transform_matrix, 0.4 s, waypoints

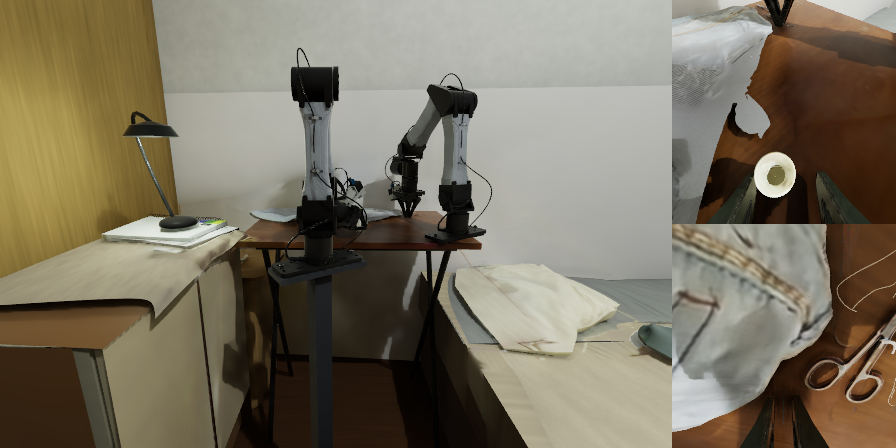R 260 -281 13, -1 0 -100, -8 -100 0, 15. L 189 -7 22, 17 -83 -53, -98 -22 3, 46. Camera -584 529 262, 84 -49 -24, -51 -86 0
right matrix: 0.997 -0.081 -0.008 0.260 -0.081 -0.997 -0.002 -0.281 -0.008 0.003 -1.000 0.013; gripper: 0.015
left matrix: 0.143 -0.975 0.168 0.189 -0.513 -0.218 -0.830 -0.007 0.846 0.032 -0.532 0.022; gripper: 0.046

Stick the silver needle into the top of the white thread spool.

left matrix: 0.128 -0.974 0.188 0.196 -0.501 -0.227 -0.835 -0.012 0.856 0.013 -0.517 0.029
